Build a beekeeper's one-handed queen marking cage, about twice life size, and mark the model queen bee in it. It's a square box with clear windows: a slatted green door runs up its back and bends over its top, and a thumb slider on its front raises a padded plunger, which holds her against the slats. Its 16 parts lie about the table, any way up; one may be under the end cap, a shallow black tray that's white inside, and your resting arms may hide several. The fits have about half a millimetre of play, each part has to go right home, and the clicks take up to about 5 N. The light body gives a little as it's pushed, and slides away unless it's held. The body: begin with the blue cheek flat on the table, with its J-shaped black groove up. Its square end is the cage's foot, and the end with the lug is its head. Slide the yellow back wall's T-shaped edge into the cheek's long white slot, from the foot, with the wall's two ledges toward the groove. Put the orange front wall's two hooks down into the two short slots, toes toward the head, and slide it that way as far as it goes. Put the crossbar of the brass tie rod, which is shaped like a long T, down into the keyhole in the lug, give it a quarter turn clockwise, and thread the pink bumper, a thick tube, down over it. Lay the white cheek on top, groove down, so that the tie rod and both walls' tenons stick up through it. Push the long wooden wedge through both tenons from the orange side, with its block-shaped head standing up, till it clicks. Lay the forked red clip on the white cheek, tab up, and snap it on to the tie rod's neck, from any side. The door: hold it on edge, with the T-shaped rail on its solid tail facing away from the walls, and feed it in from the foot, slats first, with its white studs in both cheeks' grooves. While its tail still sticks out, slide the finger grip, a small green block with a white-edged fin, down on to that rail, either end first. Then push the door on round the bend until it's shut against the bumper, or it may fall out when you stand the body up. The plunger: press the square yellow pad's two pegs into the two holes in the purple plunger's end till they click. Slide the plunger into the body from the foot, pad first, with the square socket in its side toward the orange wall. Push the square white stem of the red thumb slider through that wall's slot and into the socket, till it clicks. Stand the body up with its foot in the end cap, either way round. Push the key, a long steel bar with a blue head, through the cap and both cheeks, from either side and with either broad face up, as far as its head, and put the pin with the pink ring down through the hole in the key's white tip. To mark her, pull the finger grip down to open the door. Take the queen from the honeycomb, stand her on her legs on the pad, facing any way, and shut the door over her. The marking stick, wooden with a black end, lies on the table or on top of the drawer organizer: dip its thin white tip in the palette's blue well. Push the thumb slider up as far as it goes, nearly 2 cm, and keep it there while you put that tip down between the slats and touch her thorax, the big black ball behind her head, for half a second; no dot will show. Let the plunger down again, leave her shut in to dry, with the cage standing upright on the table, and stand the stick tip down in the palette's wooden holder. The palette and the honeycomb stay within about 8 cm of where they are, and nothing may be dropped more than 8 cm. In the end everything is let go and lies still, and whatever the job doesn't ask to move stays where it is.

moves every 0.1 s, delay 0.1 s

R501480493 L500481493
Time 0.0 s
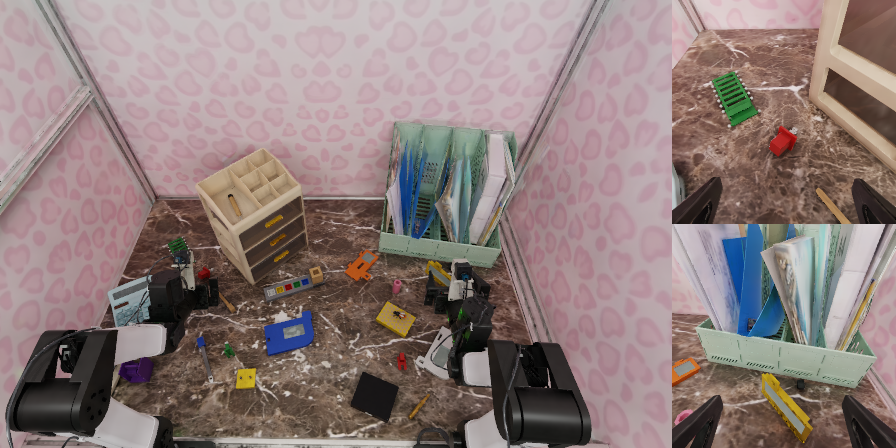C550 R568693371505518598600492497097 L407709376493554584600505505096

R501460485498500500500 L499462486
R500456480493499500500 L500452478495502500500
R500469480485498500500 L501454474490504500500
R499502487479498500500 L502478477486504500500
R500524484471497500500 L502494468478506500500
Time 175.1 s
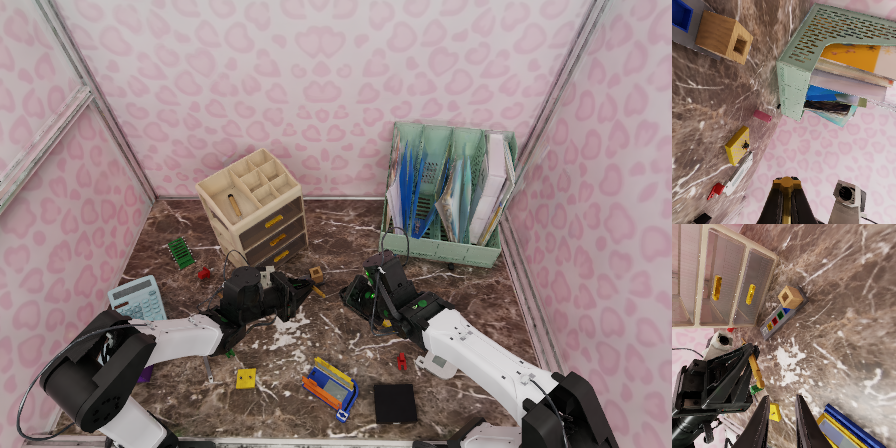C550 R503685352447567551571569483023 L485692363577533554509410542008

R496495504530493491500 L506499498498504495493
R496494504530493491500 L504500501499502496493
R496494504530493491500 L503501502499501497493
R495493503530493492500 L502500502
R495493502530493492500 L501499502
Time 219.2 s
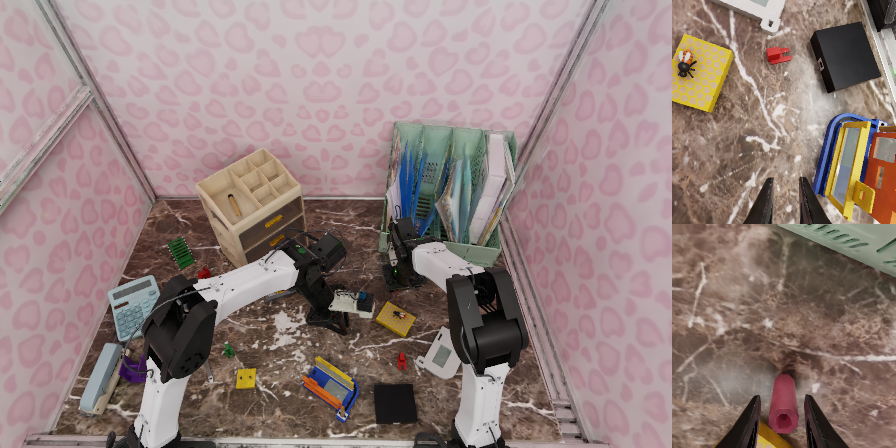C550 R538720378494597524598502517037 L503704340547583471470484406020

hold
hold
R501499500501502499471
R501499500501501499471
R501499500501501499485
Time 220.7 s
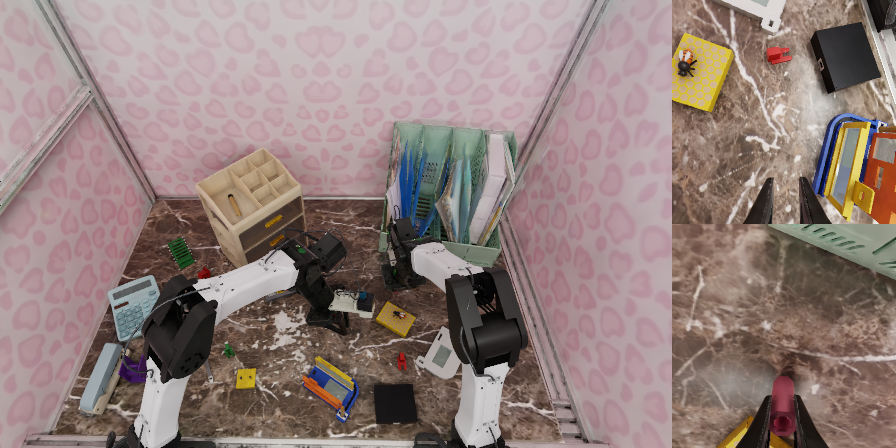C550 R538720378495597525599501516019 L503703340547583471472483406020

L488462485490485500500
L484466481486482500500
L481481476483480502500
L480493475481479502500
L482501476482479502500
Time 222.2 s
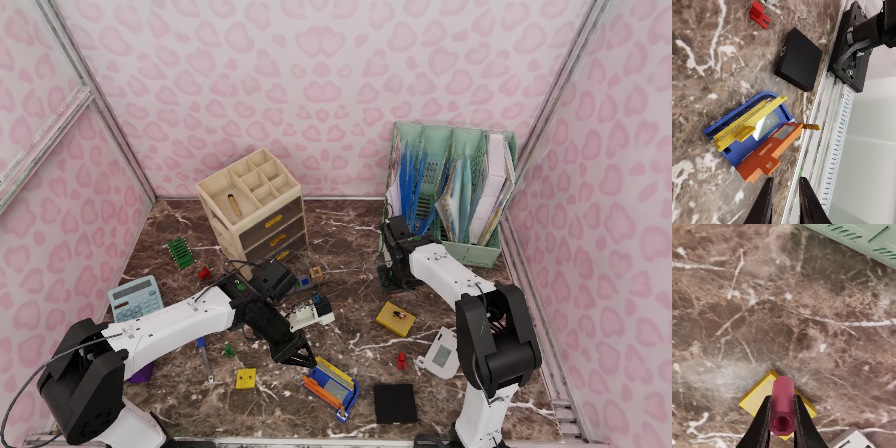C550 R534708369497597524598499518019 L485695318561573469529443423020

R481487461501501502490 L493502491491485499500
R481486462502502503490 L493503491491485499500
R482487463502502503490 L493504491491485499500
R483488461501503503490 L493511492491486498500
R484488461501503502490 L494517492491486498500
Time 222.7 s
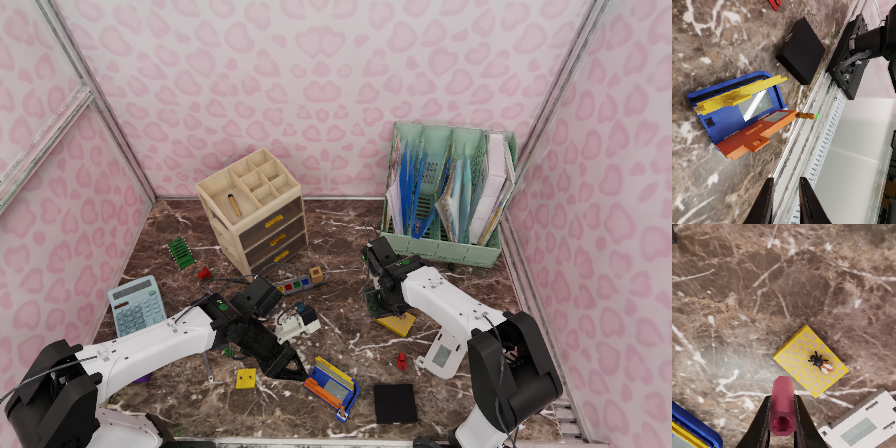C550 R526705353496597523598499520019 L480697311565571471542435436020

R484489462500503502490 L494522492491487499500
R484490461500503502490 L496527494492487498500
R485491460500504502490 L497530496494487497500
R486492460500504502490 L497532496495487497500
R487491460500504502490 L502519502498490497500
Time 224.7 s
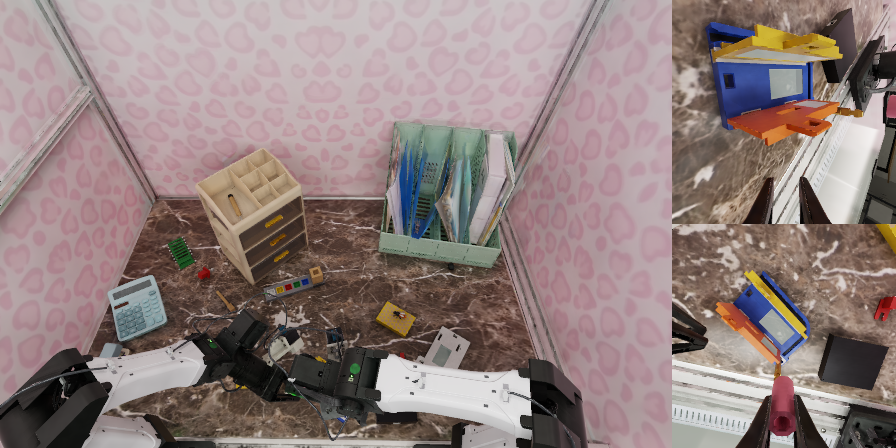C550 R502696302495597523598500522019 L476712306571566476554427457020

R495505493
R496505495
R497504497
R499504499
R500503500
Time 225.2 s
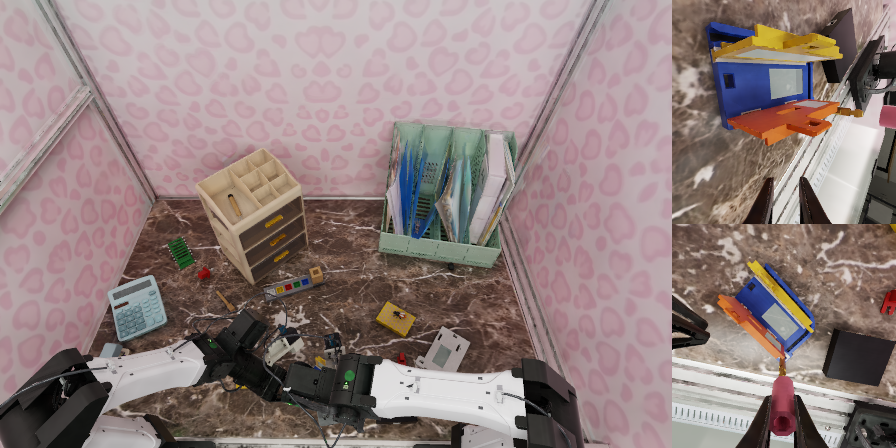C550 R501697300495597523598500521019 L476712306571566476554427457020

R500503500
R500503499
R500503499
R500503500
hold
hold
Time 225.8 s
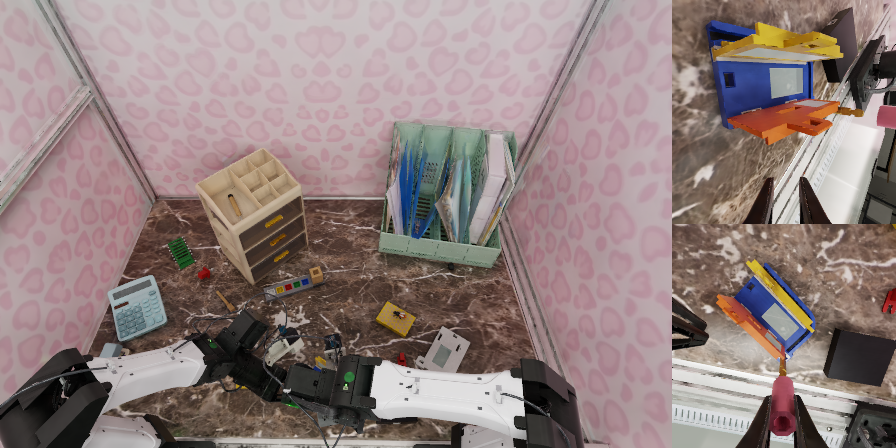C550 R501697300495597523598500520019 L476713306571566476554427458020

hold
hold
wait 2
R501504500
R500508500501500501490
R500510500
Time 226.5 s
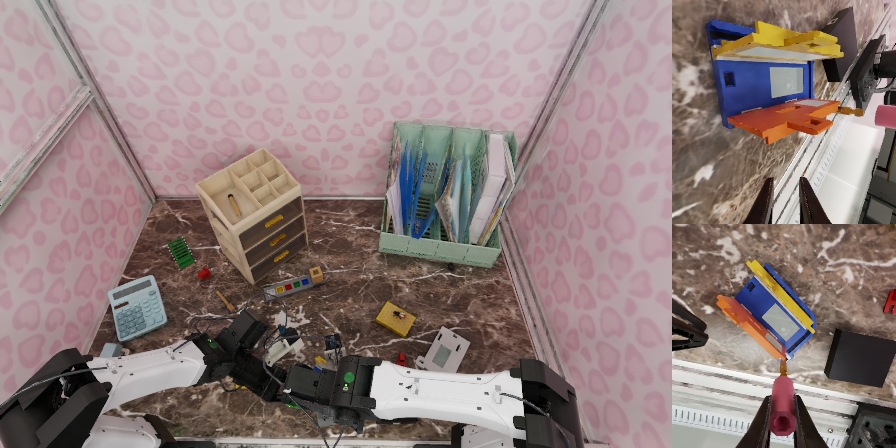C550 R501698300495597523598500520019 L476713306571566476554427457020

R498510500
R496508500
R497509499
R501510497
R503513496
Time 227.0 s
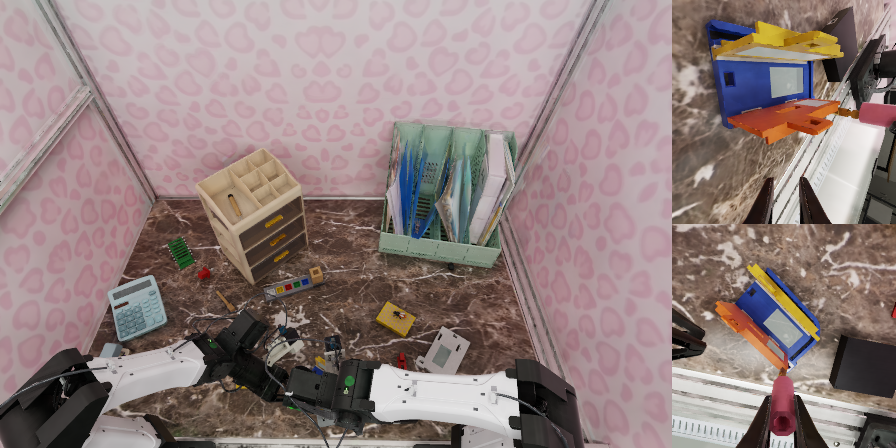C550 R500701301493596526598502520019 L476713306571566476554427457020

R504516496498500498490
R501511496
R498504497
R497501498
R498500498
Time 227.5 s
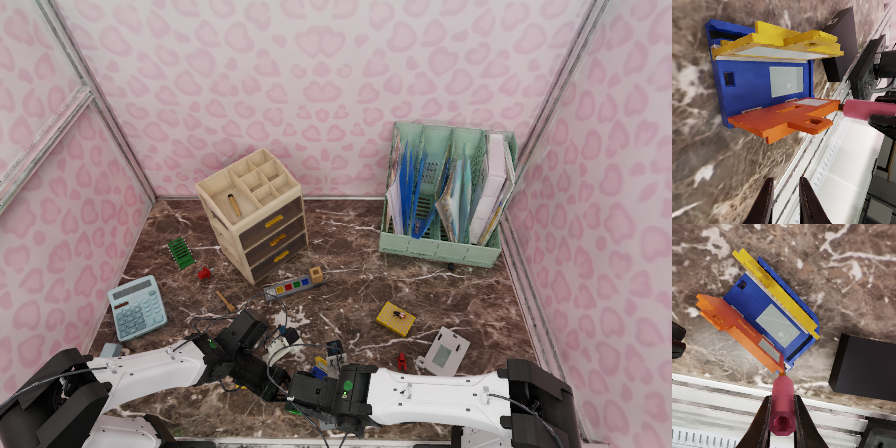C550 R501705301495597525598500520019 L476713306571566476554427457020

R498500498
R499500498
R499500498
R499500498
R499500498
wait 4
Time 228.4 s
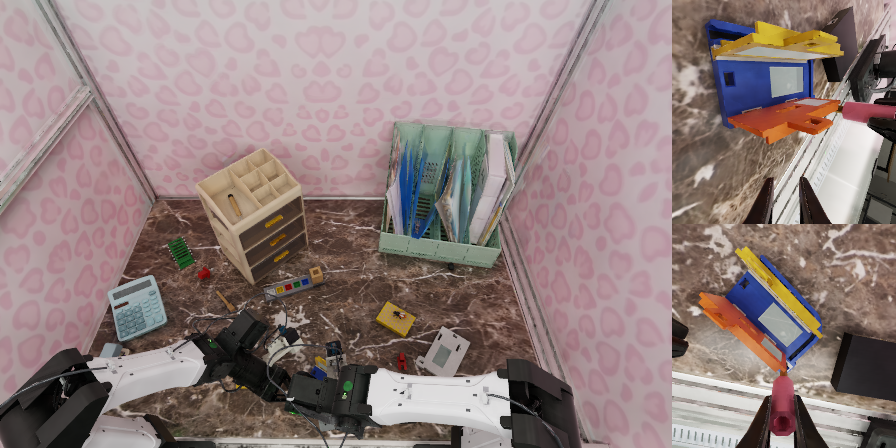C550 R501705300494597525598501520019 L476713306571566476554427457020

hold
R501500500500499500490
hold
R501502500
R501504500
R501505500
R501504501
R500503502
R500503502
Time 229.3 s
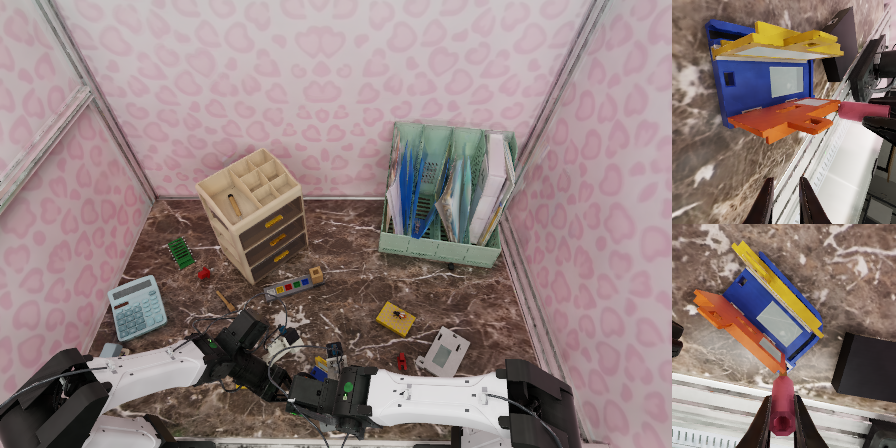C550 R501706300494597524598501520019 L476713306571566476554427457020

R500506502
R501508502
R501509501
R500505502
R500503502
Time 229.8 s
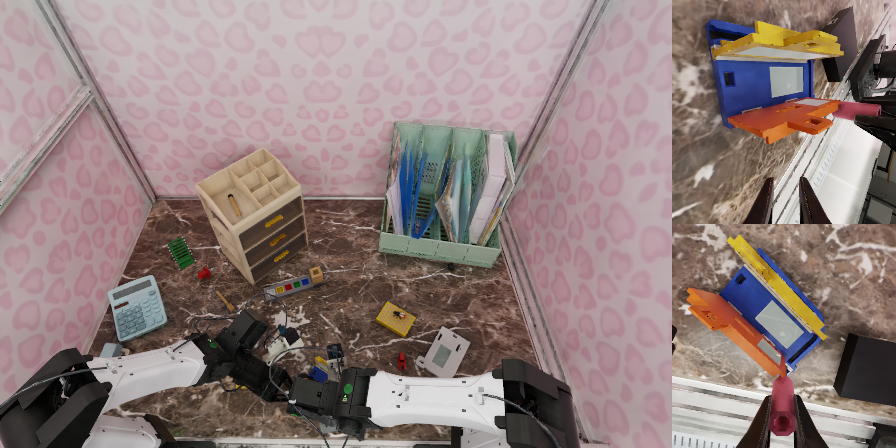C550 R501708300494597524598501520019 L476713306571566476554427457020

R500501502
R501501502
R501501502
R501501502
hold
hold
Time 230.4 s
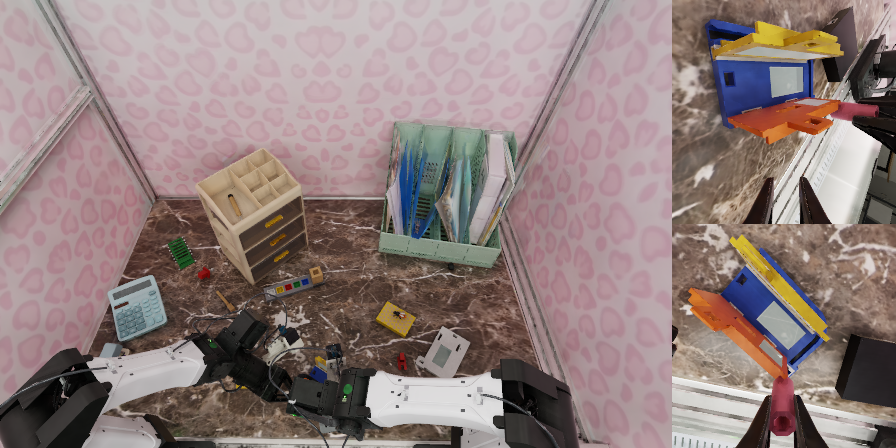C550 R501709300494597524598501520019 L476713306571566476554427457020

R501508500
R501513500
R501515500
R498509501
R498507501
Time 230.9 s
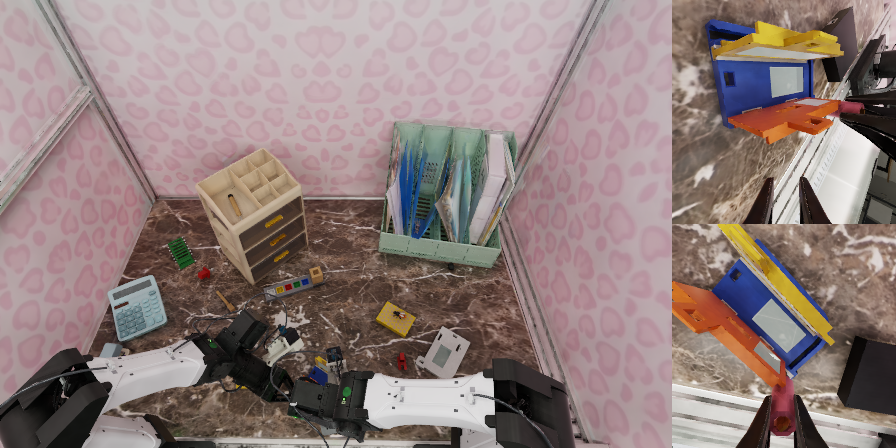C550 R501712300494597524598500521019 L476713306571566476554427457020

R498507501
R499508501
R499509501
R499508501
R499506501
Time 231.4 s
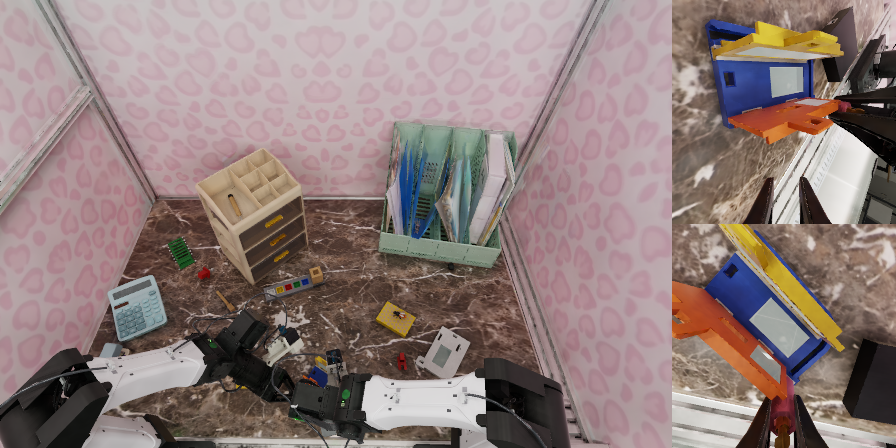C550 R501716300494597524598501521019 L476713306571566476554427457020

R499504501
R499502501
hold
hold
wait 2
R501501501500500500514
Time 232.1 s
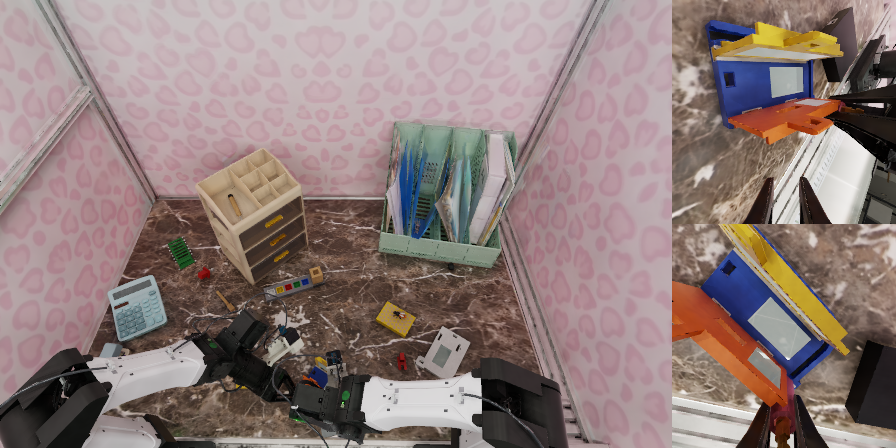C550 R501717300494597524598501522019 L476713306571566476554427457020

R501501501500500500514
R501501500500500500511
hold
R499498500
R499498500
R499498500
R499498500
R499498500
R498498500
R498498500
R498498500
R498498500
R498498500
R498498500
R498498500
R498498500
R498498500
hold
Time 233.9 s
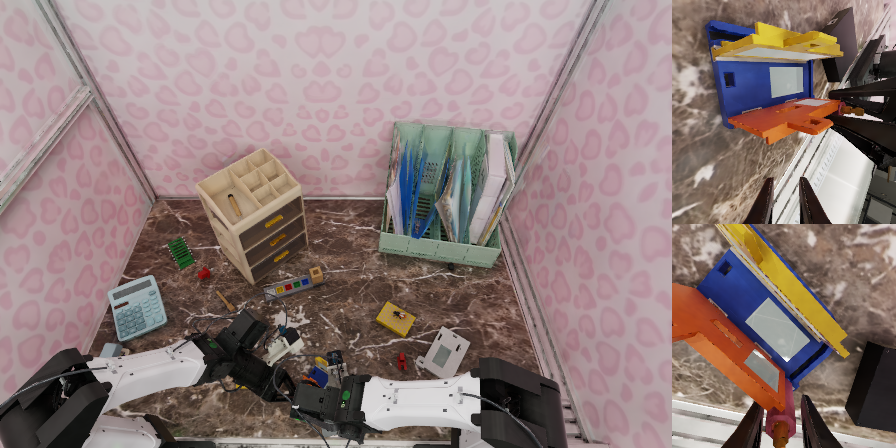C550 R501717300494597524598501521032 L476713306571566476554427457020

hold
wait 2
R501480495
R503461489
R513446496499504500500
R527444504497509498500
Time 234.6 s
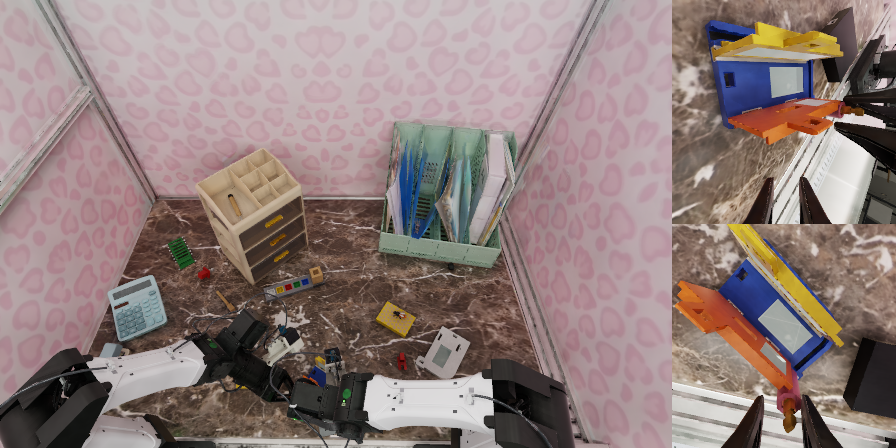C550 R499710299491596525597504522032 L476713306571566476554427457020

R547457515494515495500
R559468522492518493500
R560484521492518493540
R554494517492515494540
R547501515492512495540
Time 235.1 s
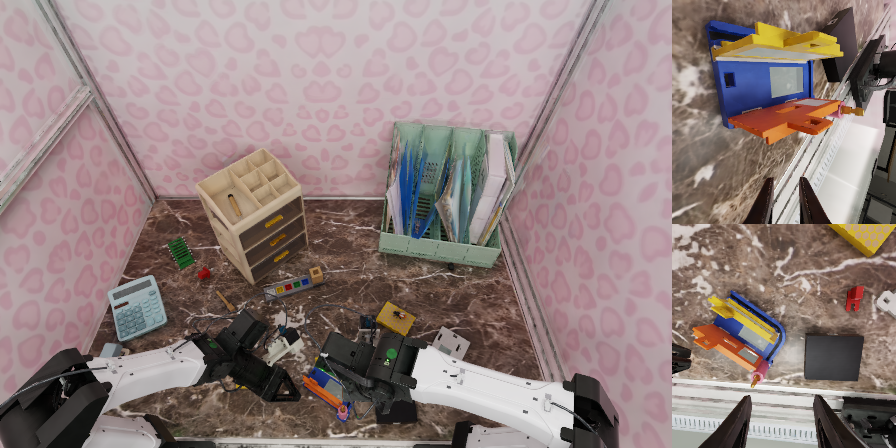C550 R514692308493597523600507500061 L476713306571566476554427457020

R533505508493507496523
R532508507493506496513
R535510509492507497500
R541510514492510497500
R532509508493506497500
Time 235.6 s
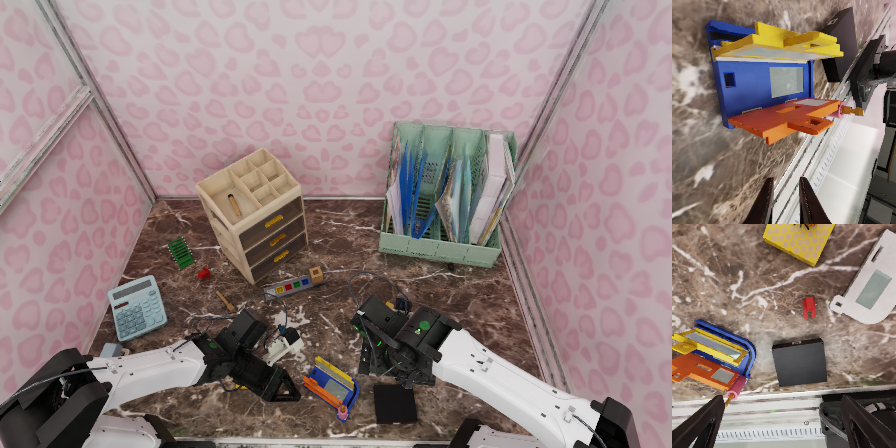C550 R528691316497598518598506481093 L476713306571566476554427457020

R529509507493505498500
R532509509493506499500
R539509514492510499500
R529509508493506499500
R526510508492505499500
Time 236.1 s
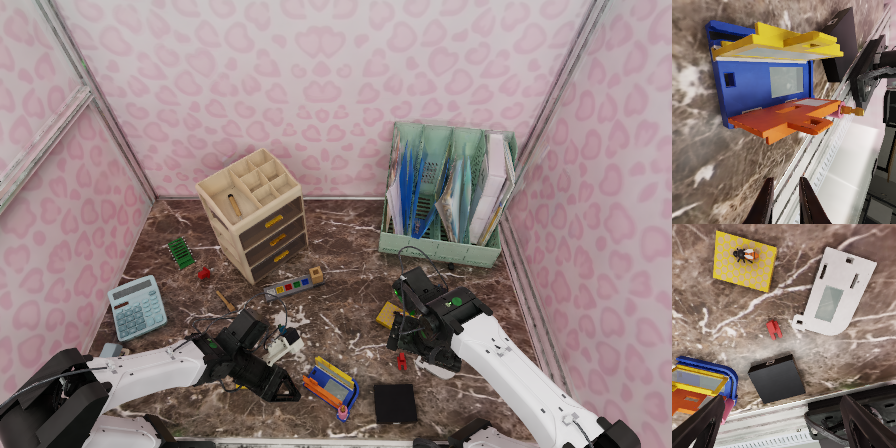C550 R543691323500599513593505464093 L476713306571566476554427457020

R528510511492506500500
R534510517492510501500
R523506513495506501500
R519512513496504501500
R521519514496505501500
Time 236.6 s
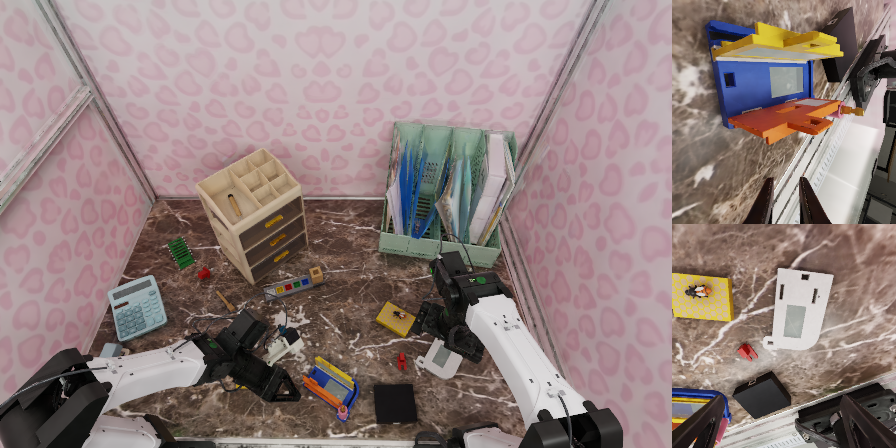C550 R555694328501600505588501452093 L476713306571566476554427457020

R528526519495509501500
R524533516496507501500
R515534512498504502500
R509533507498502502500
R505526504
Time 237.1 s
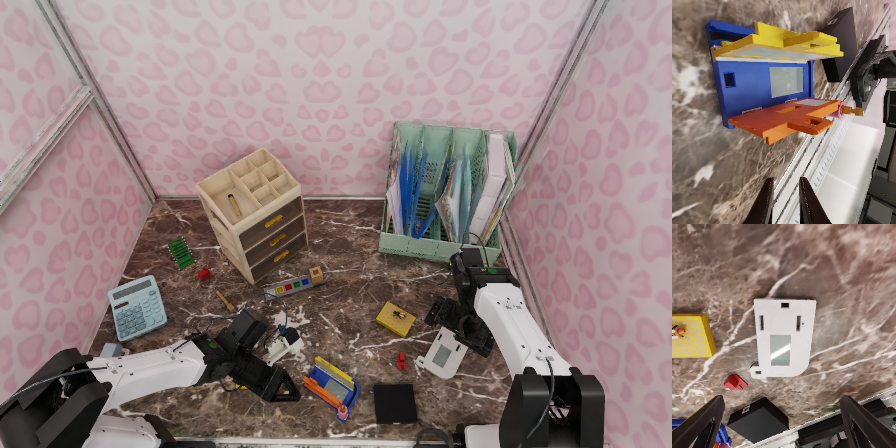C550 R565703334501600501582500443093 L476713306571566476554427457020

R502524502
R500522499
R500522497
R500521496
R500520496
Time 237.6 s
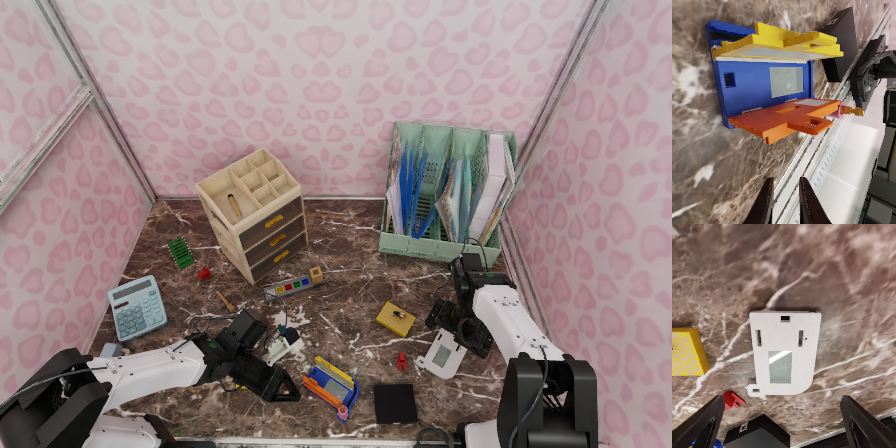C550 R566709335501600502582501443093 L476713306571566476554427457020

R500519496
R500519495
R500518495497500501500
R500515494497500501500
R500512494497500501500
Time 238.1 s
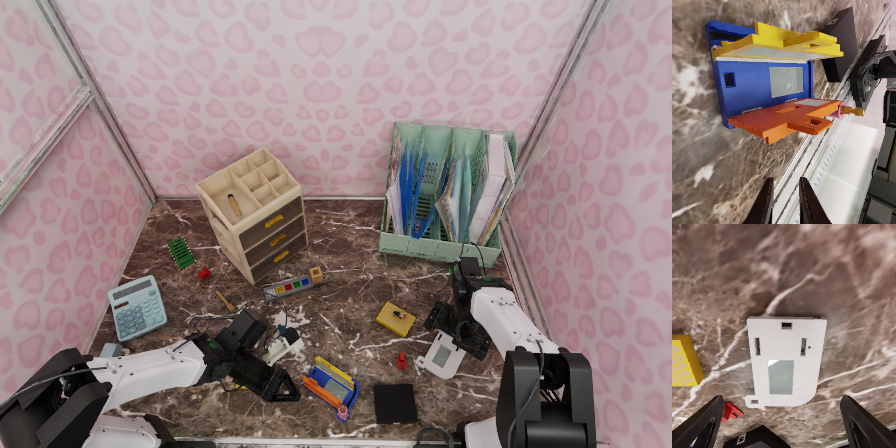C550 R566713336501600503582501443093 L476713306571566476554427457020

R500510493497501501500
R500510492496501501500
R500510492496501501500
R500508493496500500500
R500505496
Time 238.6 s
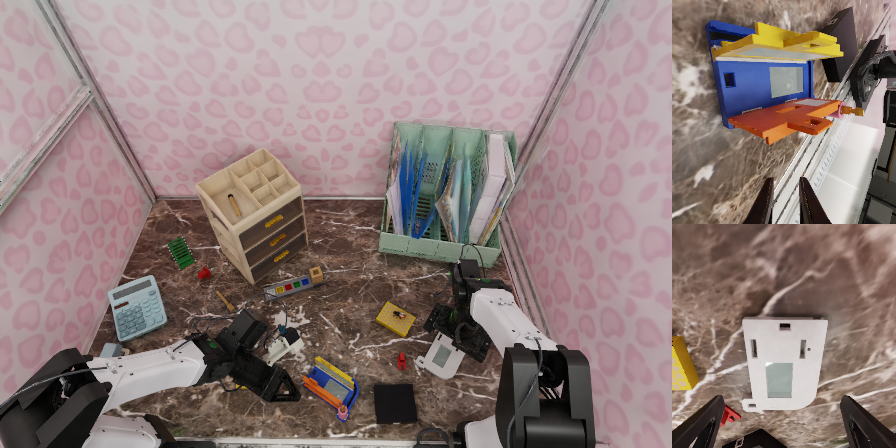C550 R566715335500600501582501443093 L476713306571566476554427457020

R500502498
hold
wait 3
R500507500
R500514500
R500513500
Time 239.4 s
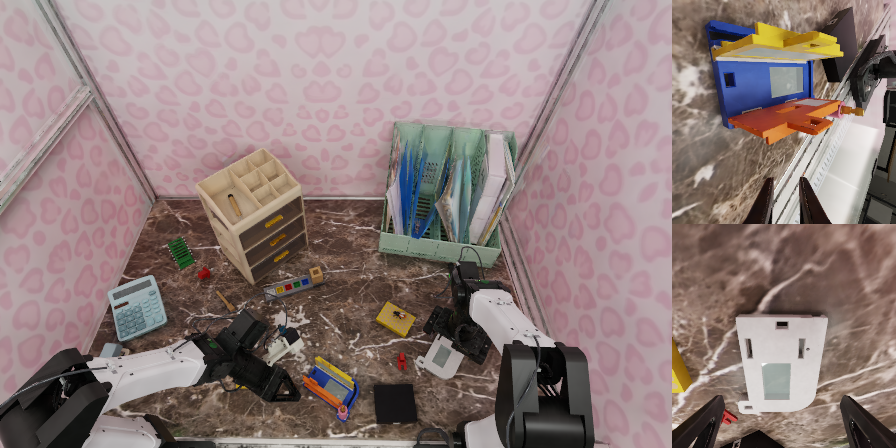C550 R566716334500600499582500442093 L476713306571566476554427457020

R499512502
R499510504
R499512504
R499509503
R500507504
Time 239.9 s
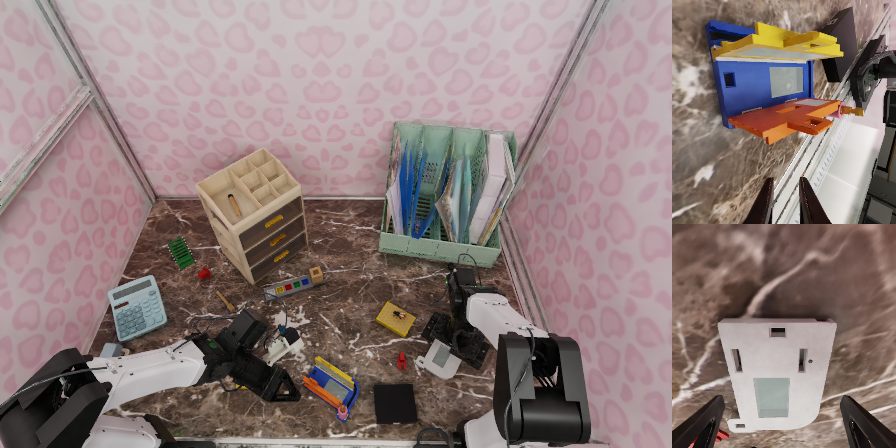C550 R566722333500600498582499442093 L476713306571566476554427457020

R500506504
R500508503
R500509501
R500508502
R500505503
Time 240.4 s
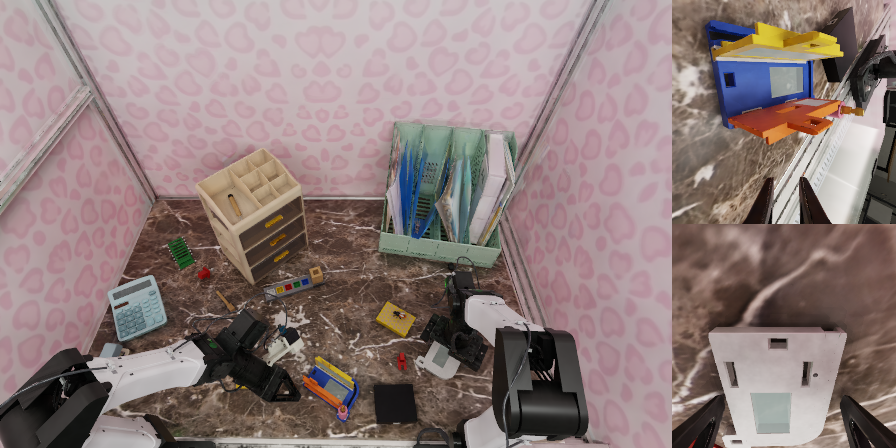C550 R566725333500600499582499442093 L476713306571566476554427457020

R500502503
R500501502
hold
hold
R500500501500500500469
